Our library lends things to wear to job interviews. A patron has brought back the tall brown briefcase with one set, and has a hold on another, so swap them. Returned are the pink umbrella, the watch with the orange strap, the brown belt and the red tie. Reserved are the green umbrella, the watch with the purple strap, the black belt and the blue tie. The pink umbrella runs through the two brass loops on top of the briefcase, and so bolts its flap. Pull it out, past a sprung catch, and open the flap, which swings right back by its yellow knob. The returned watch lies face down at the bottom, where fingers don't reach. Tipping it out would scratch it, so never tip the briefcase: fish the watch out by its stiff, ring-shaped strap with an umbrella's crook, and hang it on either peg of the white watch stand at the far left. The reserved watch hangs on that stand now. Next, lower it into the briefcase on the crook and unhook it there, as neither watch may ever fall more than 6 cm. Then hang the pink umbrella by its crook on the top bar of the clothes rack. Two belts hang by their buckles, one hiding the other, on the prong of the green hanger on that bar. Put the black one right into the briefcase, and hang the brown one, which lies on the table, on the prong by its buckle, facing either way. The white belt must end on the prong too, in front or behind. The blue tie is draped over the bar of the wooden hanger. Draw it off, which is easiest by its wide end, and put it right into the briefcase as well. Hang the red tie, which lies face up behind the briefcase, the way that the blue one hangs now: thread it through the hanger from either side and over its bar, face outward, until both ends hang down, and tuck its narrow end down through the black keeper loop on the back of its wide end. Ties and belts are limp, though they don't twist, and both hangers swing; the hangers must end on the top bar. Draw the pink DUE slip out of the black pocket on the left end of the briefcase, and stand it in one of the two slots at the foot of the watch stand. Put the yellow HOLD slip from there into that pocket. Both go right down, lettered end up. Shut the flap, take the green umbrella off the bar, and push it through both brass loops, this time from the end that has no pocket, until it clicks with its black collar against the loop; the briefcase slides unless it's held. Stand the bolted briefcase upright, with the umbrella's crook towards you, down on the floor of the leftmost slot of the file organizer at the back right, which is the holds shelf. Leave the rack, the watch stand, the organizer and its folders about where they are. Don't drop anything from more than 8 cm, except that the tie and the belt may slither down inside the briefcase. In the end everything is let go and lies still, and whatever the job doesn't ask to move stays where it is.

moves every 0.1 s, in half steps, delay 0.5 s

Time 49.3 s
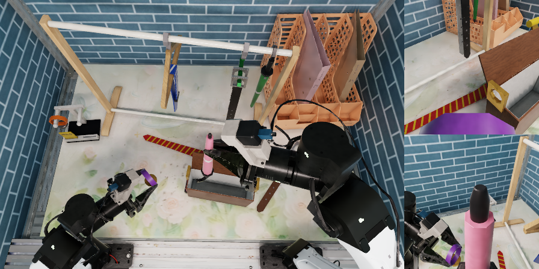C567 R502606290407521531531501595014 L468669287573528563565502424054

L536474514505502493490
L519472510505500491490
L513460509507500489490
L511458509507500487490
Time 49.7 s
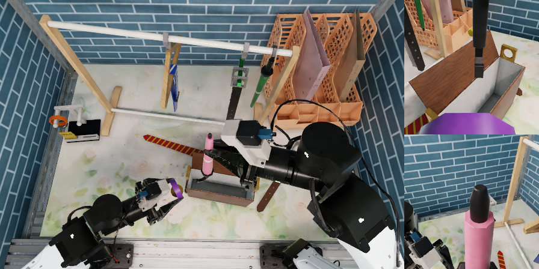C567 R502606290407521531531501595014 L486667281584529546548502412054

L509460509507500489490
L509460509507500489490
L509460509507500489490
L509464507507500489490
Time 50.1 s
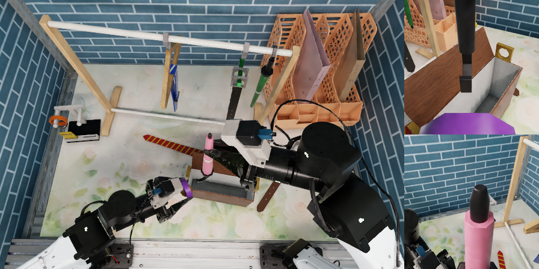C567 R502606290407521531531501595014 L491670282584532544546501411054

L504476504505500493490
L502490502
hold
hold
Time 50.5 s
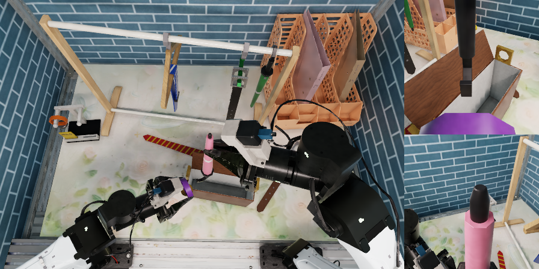C567 R502606290407521531531501595014 L491668282584531544546501411054

hold
hold
L509498507502498498490
L520494516504494496490
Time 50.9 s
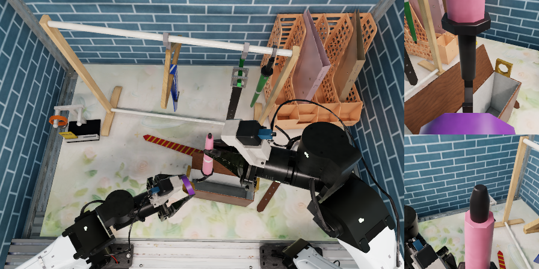C567 R502606290407521531531501595014 L492664283586526545546502411054

L529496521504496496490
L531498521504496496490
L528498519504498496490
L528498515
L526498513502498496490
L523500511500500498490
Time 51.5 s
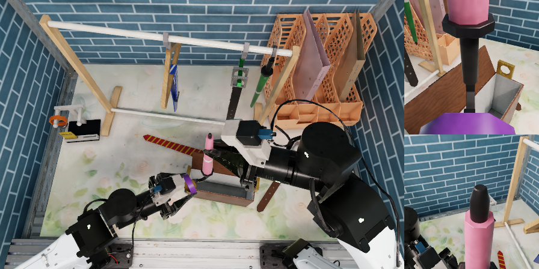C567 R502606290407521531531501595014 L494665284585526545547502412054

L515498506
L506496501
L502510498
L500526498500500500490
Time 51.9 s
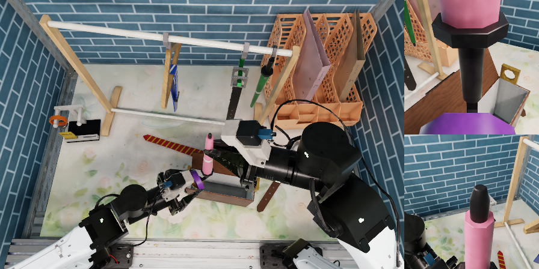C567 R502606290407521531531501595014 L498667287585526546547502412054

L500538498
L498554496
L498552496496500504490
L498536496
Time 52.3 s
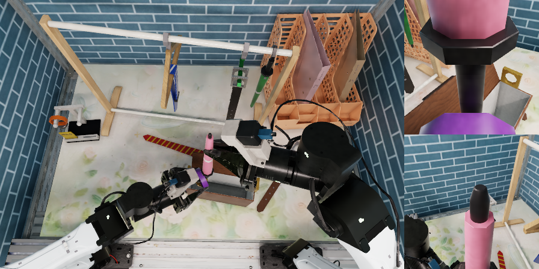C567 R502606290407521531531501595014 L501667288585526546547502412054

L498524496
L496522496
L496522496
L498522496
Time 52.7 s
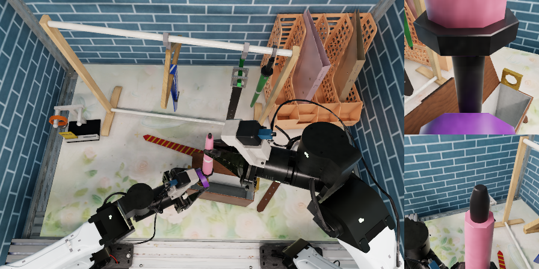C567 R502606290407521531531501595014 L501669288585524546547502412054

L498520496
L498516498
L498510498
L498508500
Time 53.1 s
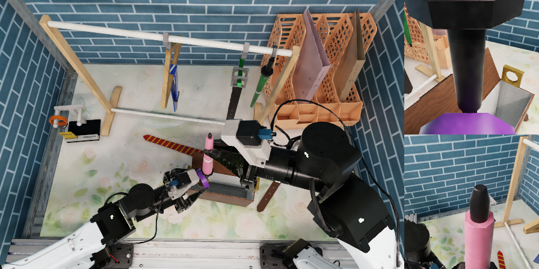C567 R502606290407521531531500595014 L501670288585524546547502412054

L498504500
hold
hold
hold
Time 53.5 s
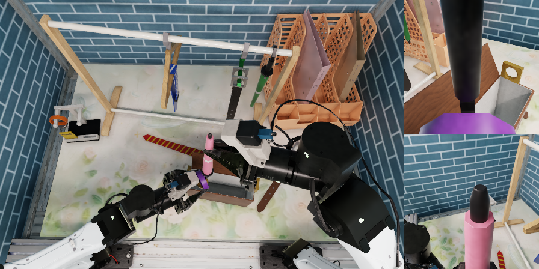C567 R502606290407521531531500595014 L501672288585525546547502412054

L500502500500500500522
L500502500500500500522
L500502500500500500520
L498504500
L498506500
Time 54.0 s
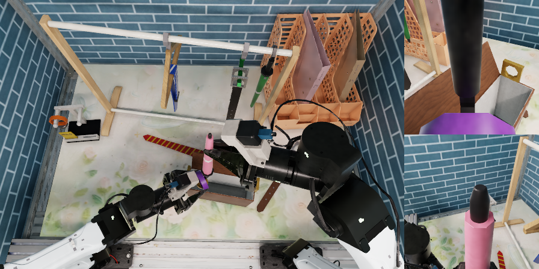C567 R502606290407521531531500595014 L501672288585525546547502412054

L498506500
L478512484495504507500
L458514469493506511500
L432514449492510515500
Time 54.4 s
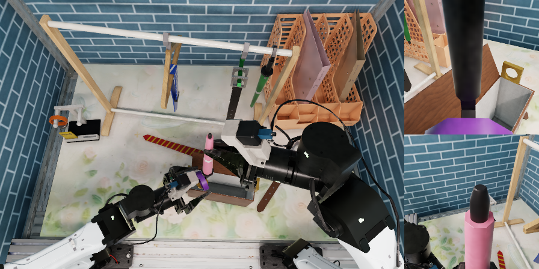C567 R502606290407521531531500595014 L501672288586524546547502412075

L419514439490514517500
R513496511500524504490 L419508445491532523500
R527492523499548506490 L426506450489550529500
R539492528499568508490 L432506502486550538500
R550484531501576510490 L438498535482550538500
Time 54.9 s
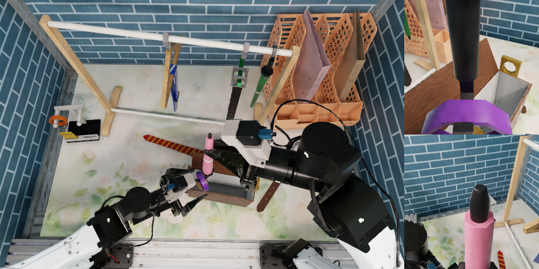C567 R502606290407521531531500595014 L497672286585526545547502412075

R554484534503578512490 L457494543485538530500
R557486540503580512490 L471494531488530517500
R546494535501574510490 L491500491493524509500
R539496526501568512490 L500492480498518502500
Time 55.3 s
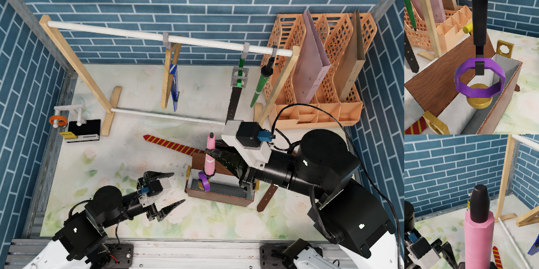C567 R503608291411522540541501591014 L483669283586532540541504409075

R526506517501550512490 L504492479500512500460
R517516512504536514490 L504492483500510498460
R515522512503524510490 L504490483500508498465
R515522510503518510490 L502490486500508498484
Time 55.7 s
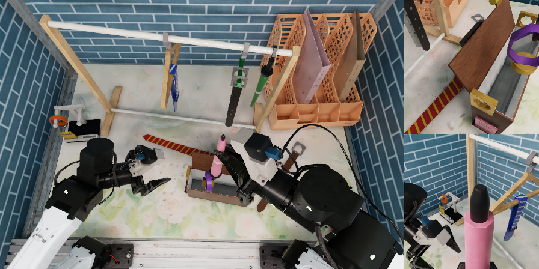C567 R508608291427521565566502575014 L475670297582549529532502405075

R507506511503510506490 L502490486498508498492
R499496512502504502490 L502490486498508498500
R497486510 L503488488500508496500
R495486507 L503488492500506496500
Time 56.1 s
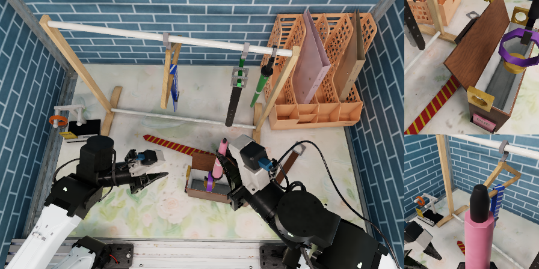C567 R509613291440522577579502561014 L475670296582550527529502404032

R496482504505502506490 L502490496
R498480504505502506490 L500492500
R500480504505502506490 L500496502
R501480506505502506490
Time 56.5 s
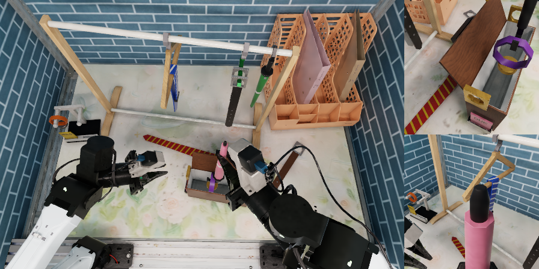C567 R510618292443523579581501558014 L475670295583551525528501404020

R500482504505502506490
R500482504505502506490
R500486504
R502490504
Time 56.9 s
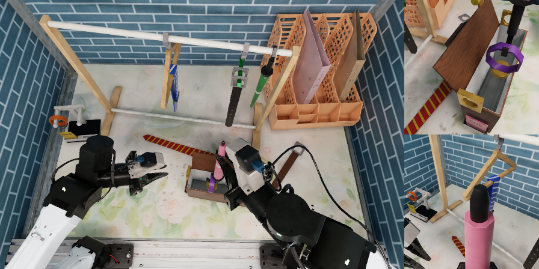C567 R509618292443524579581501558014 L476669293584549522525501403020

R502496504
hold
hold
hold
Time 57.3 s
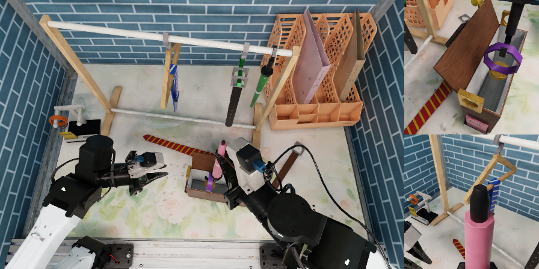C567 R509617292443522579581502558014 L475668294584549522525501403020

hold
hold
R506502501502504502490
R512502503505506507490
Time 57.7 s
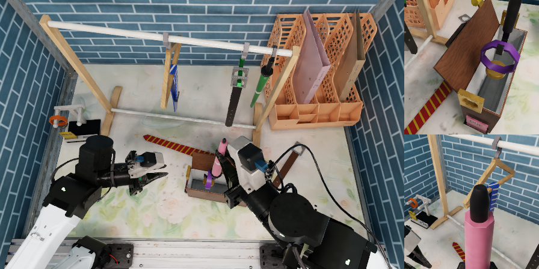C567 R509616292443520580582502558014 L475668294584549522525501403020

R510516501505504507490
R506534497505502506490
R502544498
R498548496
R496548496
R497546494
R497554494503498506490
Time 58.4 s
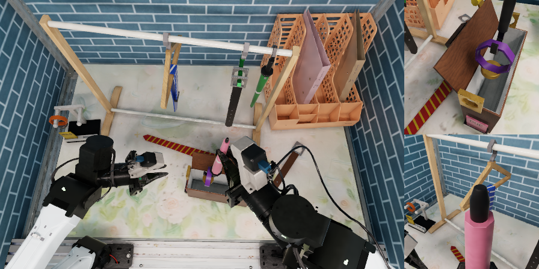C567 R511616293445517581583503556014 L475669294584549522525501403020

R497564492503498508490
R495580493501498506490
R495584494
R495582494
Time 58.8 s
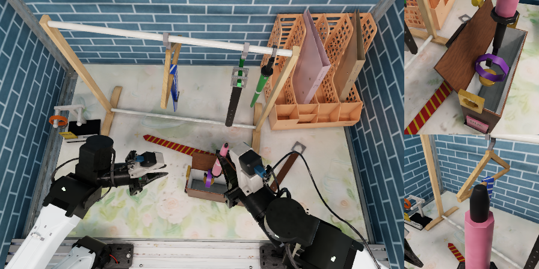C567 R511624294446517582584502555014 L475668294584549522525501403020

R499578494500498504490
R499558494
R499540492
R499528492501498506490
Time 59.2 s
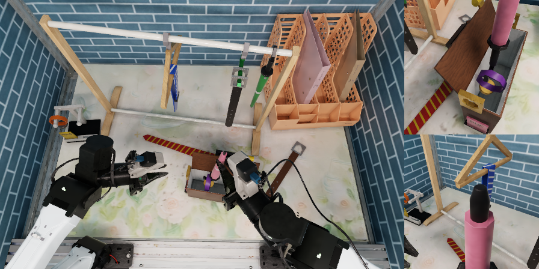C567 R511636293446517582584502555014 L475668294584549522525501403020

R499528492
R501532494
R503538494
R503540494498496500490
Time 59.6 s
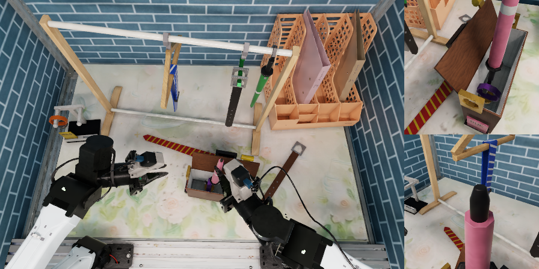C567 R511649294446518582584501555014 L475668294584549523525501403020

R503538492498494500490
R501540492496494496490
R501548494493494491490
R500544496493494491490
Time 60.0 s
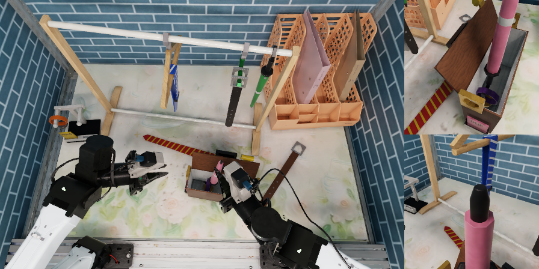C567 R511653294446517582584502555014 L475668294584549523525501403020

R499542494493496491490
R497540492493496491490
R497538492495494491490
R507548487492494487490
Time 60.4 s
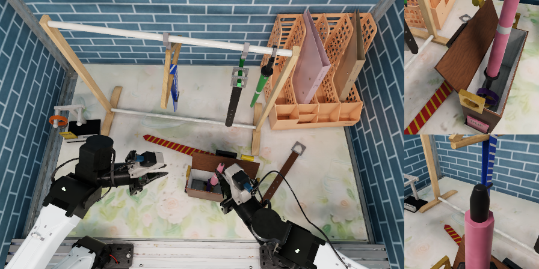C567 R511655293445516582583503555014 L475668294584549523525501403020

R516560482490492483490
R528552481490492483490
R536540482490494487490
R536534484493494489490
R534540484492494487490
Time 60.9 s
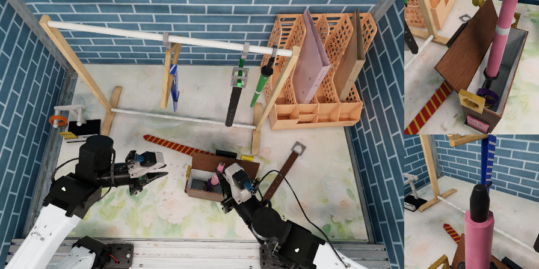C567 R511657294445517582583502555014 L475668294584549523525501403020

R531530488495496491490
R527518493498498496490
R515522494495498494490
R505528493493498493490
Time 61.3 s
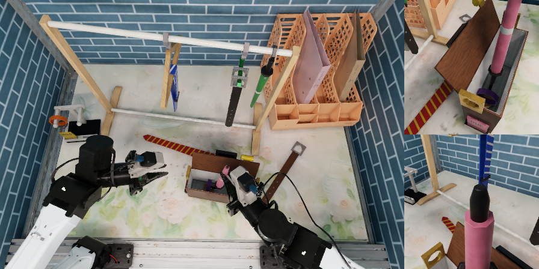C567 R516659292444519581583502556014 L475668294584549523525501403020

R499534492493496491490
R499532492493496491490
R499532492493496491490
R497534492493496491490
